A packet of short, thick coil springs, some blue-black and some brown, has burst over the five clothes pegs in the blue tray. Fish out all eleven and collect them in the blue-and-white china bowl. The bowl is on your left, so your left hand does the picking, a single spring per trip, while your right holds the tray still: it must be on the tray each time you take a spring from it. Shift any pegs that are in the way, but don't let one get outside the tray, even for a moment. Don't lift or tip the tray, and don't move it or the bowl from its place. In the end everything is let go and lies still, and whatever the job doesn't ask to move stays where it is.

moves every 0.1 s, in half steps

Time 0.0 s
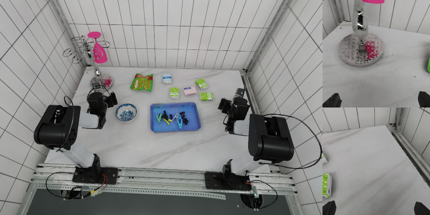C555 R600687389531541586594501466094 L421685401486535592598494518094

R490500494490488496493 L516494497490500498500
R480500491480476493493 L530488495482500499500
R467496486474464491490 L546478494474500497492
R461488486473456489494 L554464495474498497492
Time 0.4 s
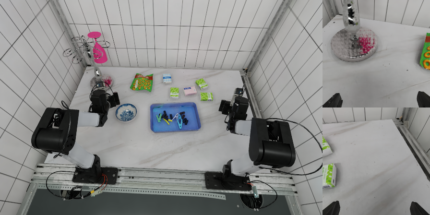C555 R598686387523547585597497475083 L427683400489543590599494515089

R453494482471452489490 L558474489470494497490
R445504477469448489493 L557492479464492500495
R441510473471446489490 L557504473460490500493
R439508471476444491493 L555502471460490502495
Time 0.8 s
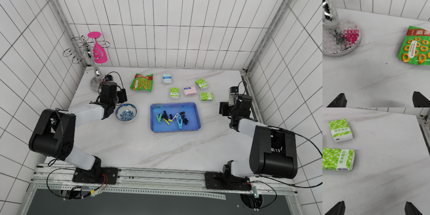C555 R591686385506557582600491499071 L440679400492556583599494513079

R438504469480444493490 L555502471462490502492
R437500471484442493493 L555508471462490502495
R435496471488440495490 L553522471460490502493
R435496471492440494494 L553526469458490504495
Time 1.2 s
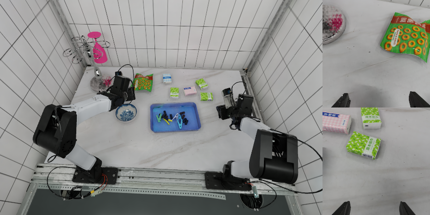C555 R583687381488564576596489525058 L453678397494568573599495513071

R437496471496440496490 L555524471460490504493
R434494469500438498493 L557518471462490504495
R437492471504438500490 L557518471464492504493
R435490471506438502494 L555518471464492504495
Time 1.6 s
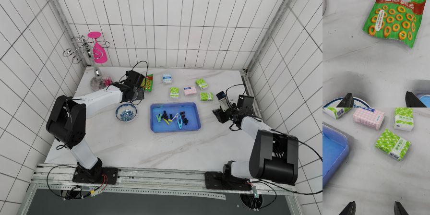C555 R575688377469565569586488550046 L465680395495579560599496514062

R435490471510438504490 L555520469462492504493
R433494471512438505493 L559522469462494504495
R434498469514440507490 L561524467460496502493
R432500469516440509493 L560528463460496502495
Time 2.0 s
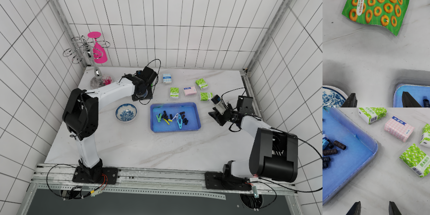C555 R567688374451561562570485570033 L477682394495588548599498514054

R434500467519442511490 L560530463460496502493
R434502465521442513493 L560532463460498502495
R438504465523444515490 L560536463460498502492
R440504463525446515493 L556538461460498502495
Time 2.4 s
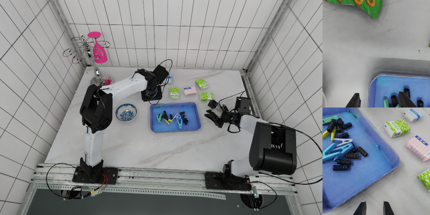C555 R560689371434554553552481584021 L490685392498594533599498514045

R455502470521458513500 L532528464468498504500
R459496474523462515493 L526528465468498506495
R461496476525462517494 L522524467470498505495
R463498476523466515500 L525522475472498505500
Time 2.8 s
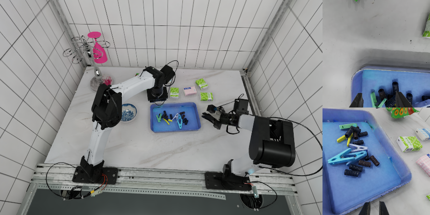C555 R555689369424546546538474589013 L497688391499597522599497514040

R465498476523468517495 L521526471472498505495
R469494477523470517495 L515524469472500505495
R471494479521472517500 L509520472474500505500
R475496479517474515500 L507518474476500505500
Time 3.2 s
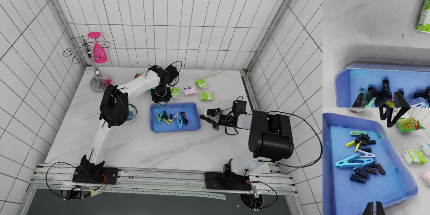C555 R552690368417538541529466590006 L502691390501599514599497513035

R479492483513482513500 L501514474480498507500
R481492485515480515494 L499514474480500507495
R481492485517480517494 L501514474476500507495
R479496483519476519500 L503516476474500505500
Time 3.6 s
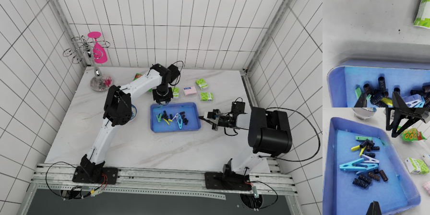C555 R550691366413532537524461589000 L504691390502600508599497513031

R483492487519480517500 L501518476476500505500
R487486489515484513500 L489518473478500509500
R490484492511490512500 L485512473484500509500
R492484494504492510500 L485508479488500509500
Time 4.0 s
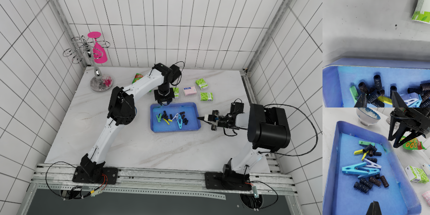C555 R549690366410526534520455587000 L506693388503600502599497513031

R494490492500494508500 L485506483490500508500
R494492492498494508500 L483506483490500508500
R496494492496496506500 L485506485490500508500
R496498492494498506500 L489508486492500506500
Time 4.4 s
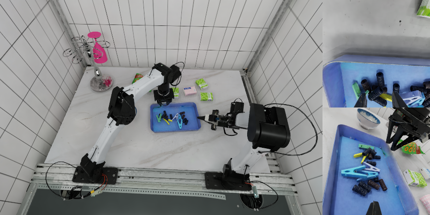C555 R548689366408523533519454587000 L505693387501600500599499513031

R498500494 L492508492494500504500
L494506494
L496504498
L500502498
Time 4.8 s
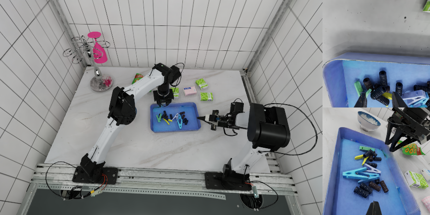C555 R548689365408522532519455587000 L504693386500600498599500513031

hold
hold
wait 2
R504514496 L503504488500484500500
R508526494 L507506474502468500500
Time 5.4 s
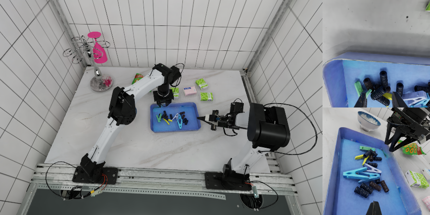C555 R548690365408523532519456588000 L503695385498600496599502516031

R508534494 L510508459502456500500
R506532494 L520486457508452496500
R504524494 L529458473516458489500
R502518498506500498500 L527446483517460487500
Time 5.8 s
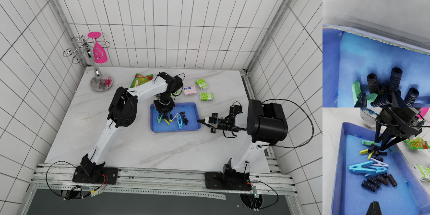C555 R549695364408523531520460589000 L504701377494600492594508534031

R502514500508500498500 L522452489515462487500
R502512500508500498500 L515462487512466489500
R502510502506500498500 L513468485510470492500
R502512500504500496500 L514466489510476492500
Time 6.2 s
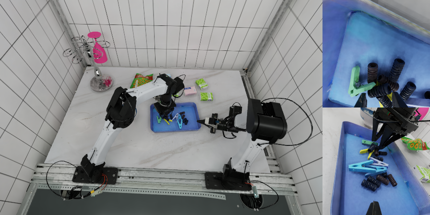C555 R549695364407522531520458589000 L505701374496600494588506547031

R502516500504502496500 L514464491510474492500
R502520500504502494500 L514462491510468492500
R502524500502502494500 L511462487510464492500
R504524500498502492500 L510462490510470492500
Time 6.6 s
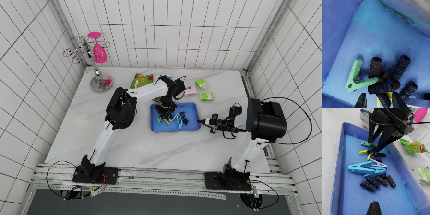C555 R549695364407519531520456588000 L506701372496600494581506558031

R504524500498504490500 L510460496510480492500
R504526500498504490500 L510460502510488492500
R504526500497504488500 L506462504510494492500
R504526500495504488500 L506462504508496492500
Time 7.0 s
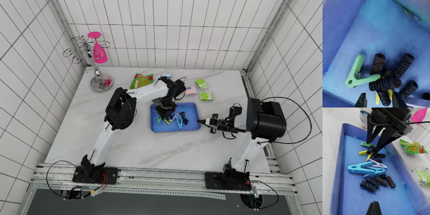C555 R549695364407518531521456587000 L507701371497600495578505563031

R504526500495504488500 L506462502508496492500
R504524500496504490500 L506464502508498494500
R504522500496504490500 L504476500506498496500
R504522500496504490500 L500494500
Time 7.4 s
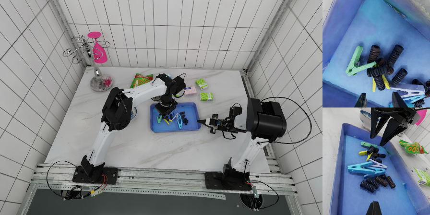C555 R549695364407518531520455587000 L508695372501600499577500564031

R504522500494504490500 L498506500
R504522500494504490500 L496510500
R504522500494504490500 L496508502
R504522500494504490500 L496508502
R504522500494504490500 L498508502
R504522500494504490500 L498508502
R504522500494504490500 L498508502
R504522500494504490500 L498508502
R504522500494504490500 L498508502
R504522500494504490500 L506510494500494502500
R504522500494504490500 L515512487500488502500
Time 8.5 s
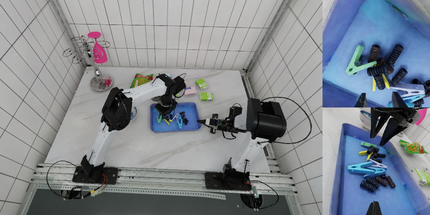C555 R549695364407518531520455587000 L508695372501600499576500565031

R504522500494504490500 L515522487500490502500
R504522500494504490500 L512530489500494502500
R504522500494504490500 L506536496
R504522500494504490500 L500536500
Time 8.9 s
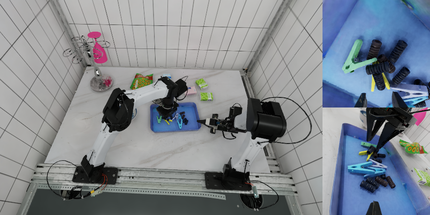C555 R549695364407518531520455587000 L510698370501600500574500567031

R504522500494504490500 L502530500
R504522500494504490500 L500528502
R504522500494504490500 L498526502
R504522500494504490500 L498526504
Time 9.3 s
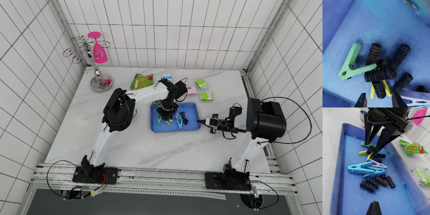C555 R549695364407518531520455587000 L510701370501600500574499567031

R504522500494504490500 L498522502
R504522500494504490500 L500516502
R504522500494504490500 L498514500
R504522500494504490500 L498512500
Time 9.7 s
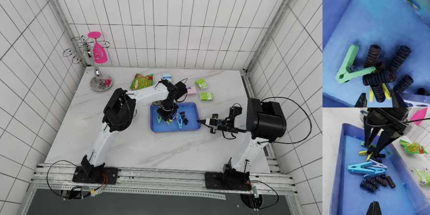C555 R549695364407518531520455587000 L510702370501600500574499567031

R504522500494504490500 L498512498
R504522500494504490500 L498512498
R504522500494504490500 L496510498
R504522500494504490500 L498506498
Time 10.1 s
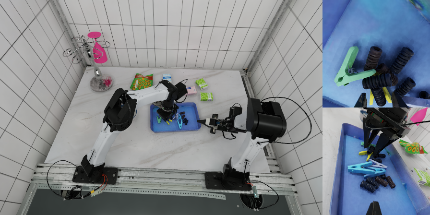C555 R549695364407518531520455587000 L510703370500600500574500567031

R504522500494504490500
R504522500494504490500
R504522500494504490500
R504522500494504490500
R504522500494504490500
R504522500494504490500 L500500500500498500495
R504522500494504490500 L500500500500498500495
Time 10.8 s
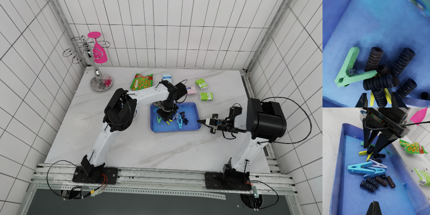C555 R549695364407518531520455587000 L510703370500600500574500567028

R504522500494504490500 L500500500500500500495
R504522500494504490500 L500500500500500500495
R504522500494504490500 L500500500500500500495
R504522500494504490500 L500500500500500500495
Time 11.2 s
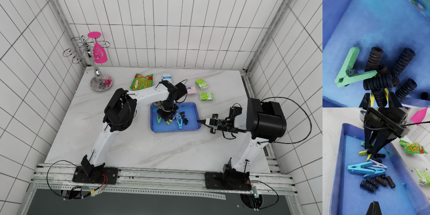C555 R549695364407518531520455587000 L510703370500600500574500567022

R504522500494504490500 L500500500500500500495
R504522500494504490500 L500500500500500500495
R504522500494504490500 L500500500500500500495
R504522500494504490500 L500500500500500500495
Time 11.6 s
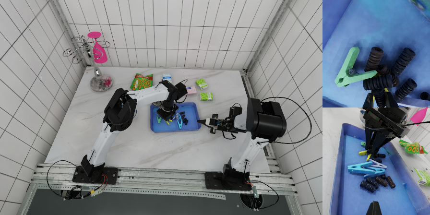C555 R549695364407518531520455587000 L510703370500600500574500567015

R504522500494504490500 L500500500500500500495
R504522500494504490500 L500500500500500500495
R504522500494504490500 L500500500500500500495
R504522500494504490500 L500500500500500500495
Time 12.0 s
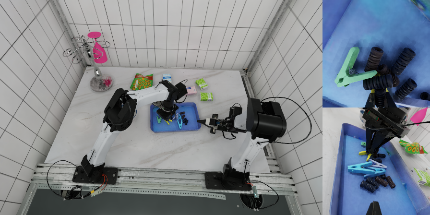C555 R549695364407518531520455587000 L510703370500600500574500567012

R504522500494504490500 L500500500500500500495
R504522500494504490500 L500492500500500500508
R504522500494504490500 L500484500
R504522500494504490500 L500476500
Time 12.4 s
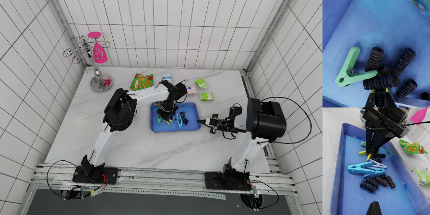C555 R549695364407518531520455587000 L509703370500600499574501567012

R504522500494504490500 L500468502
R504522500494504490500 L502468504
R504522500494504490500 L502474504
R504522500494504490500 L502482500
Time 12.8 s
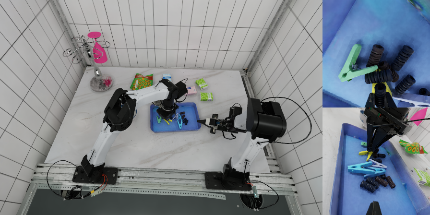C555 R549695364407518531520455587000 L509701370499600499574501567012

R504522500494504490500 L502482502
R504522500494504490500 L502482502
R504522500494504490500 L504484504
R504522500494504490500 L504488502
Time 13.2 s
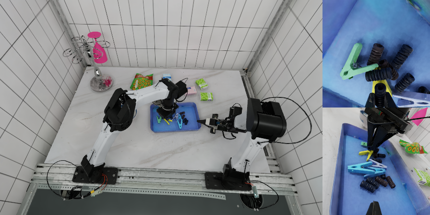C555 R549695364407518531520455587000 L509700370499600499574501567012

R504522500494504490500 L502490502
R504522500494504490500 L500494502
R504522500494504490500 L500494500
R504522500494504490500 L502494500
R504522500494504490500 L502494500
R504522500494504490500 L500494502
R504522500494504490500 L500494502
R504522500494504490500 L500496500
R504522500494504490500 L502494500
R504522500494504490500 L502494500
R504522500494504490500 L502496500
R504522500494504490500 L500496502
R504522500494504490500 L484470503502504498500
R504522500494504490500 L470444505502508498500
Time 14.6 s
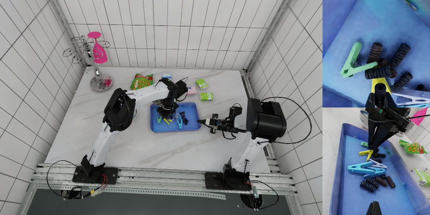C555 R549695364407518531520455587000 L509698370500600500574500567012

R504522500494504490500 L444436507504510498500
R504522500494504490500 L420444508502510500500
R504522500494504490500 L410466506500510504500
R504522500494504490500 L406486506498512506500
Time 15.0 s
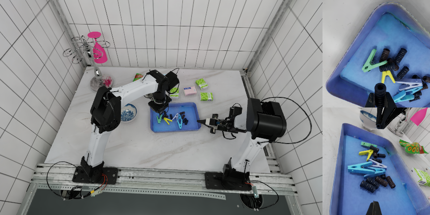C555 R549695364407518531520455587000 L499687372503600503576496565012

R504522500494504490500 L408500506498514504500
R504522500494504490500 L410504504498516504500
R504522500494504490500 L412500512502516500500
R504522500494504490500 L417496516504516498500
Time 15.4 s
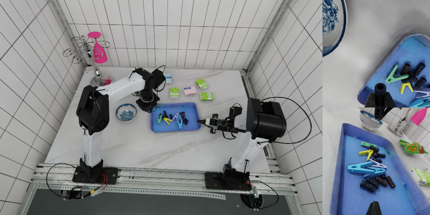C555 R549695364407518531520455587000 L484685372501600502578498562012

R504522500494504490500 L421498516504516498500
R504522500494504490500 L419502516504516500500
R504522500494504490500 L419508516504516500500
R504522500494504490500 L419510516502516500500
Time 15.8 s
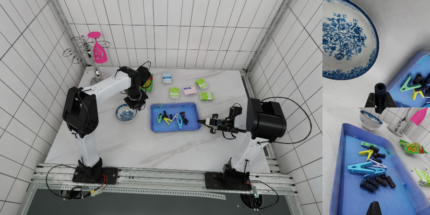C555 R549695364407518531520455587000 L470683374502600504581496559012

R504522500494504490500 L419520518502518500500
R504522500494504490500 L419530520504518498500
R504522500494504490500 L427538515504518498500
R504522500494504490500 L453552514504518498500
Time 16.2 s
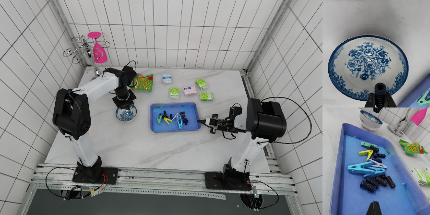C555 R549695364407518531520455587000 L455686376501600505583496556012

R504522500494504490500 L479558513504518496500
R504522500494504490500 L497560512504516496500
R504522500494504490500 L499556512504514496500
R504522500494504490500 L499546512504508496500
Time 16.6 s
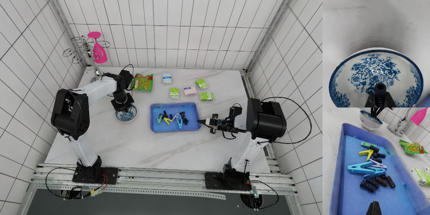C555 R549695364407518531520455587000 L453692377502600507586495550012

R504522500494504490500 L500544510502508496500
R504522500494504490500 L502544508502506496500
R504522500494504490500 L502542506500508496500
R504522500494504490500 L502544504500506496500
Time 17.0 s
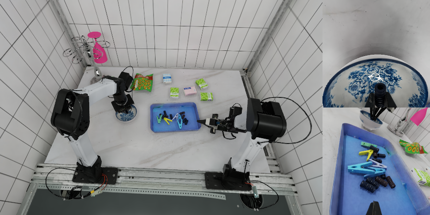C555 R549695364407518531520455587000 L453695378502600509588494548012

R504522500494504490500 L502544504498506498500
R504522500494504490500 L502546502498506498500
R504522500494504490500 L502542500496506498500
R504522500494504490500 L502540498496504498500
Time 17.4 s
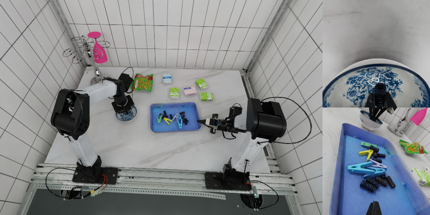C555 R549695364407518531520455587000 L453697378503599510588493546012

R504522500494504490500 L502536498494504498500
R504522500494504490500 L500534498494502498500
R504522500494504490500 L500532496494502498500
R504522500494504490500 L500532496494502498500
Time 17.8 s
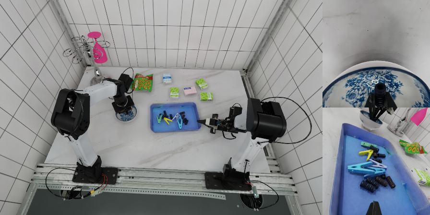C555 R549695364407518531520455587000 L453698378503599511589493546012

R504522500494504490500 L500530494494502498500
R504522500494504490500 L502520496
R504522500494504490500 L502506500
R504522500494504490500
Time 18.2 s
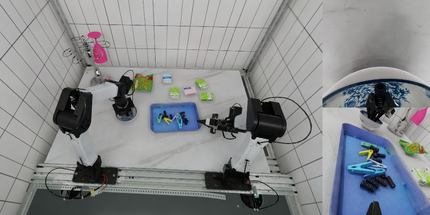C555 R549695364407518531520455587000 L453701378504600508589493545012

R504522500494504490500
R504522500494504490500
R504522500494504490500
R504522500494504490500
